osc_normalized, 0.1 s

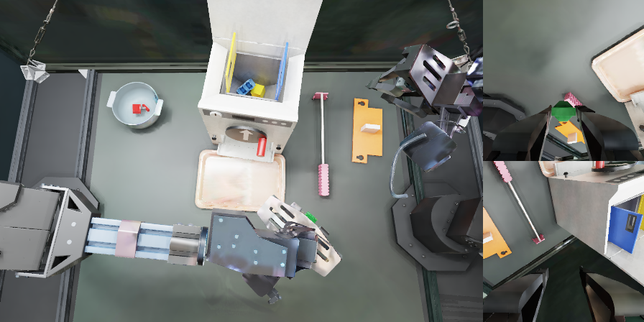R 212 -223 278, 37 41 -83, 26 81 52, 35. L -4 -122 139, 17 -32 -93, 68 72 -13, 27. Camera -5 0 703, 22 2 -98, 1 -100 -1

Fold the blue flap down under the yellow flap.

[0.000, 0.000, 0.000, 0.000, 0.000, 0.000, -0.32, 0.069, 0.106, 0.113, -0.018, 0.090, 0.188, 1.00]
